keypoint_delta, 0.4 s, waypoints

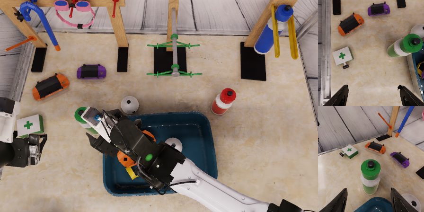R -169 574 150, -77 42 47, 53 2 85, 68. L -330 531 108, 5 84 54, 100 1 -10, 79. Camera 754, 0 94 34, 100 0 0

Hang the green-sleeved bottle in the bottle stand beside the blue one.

R498504500499502499505502505 L501499500505501498497502500
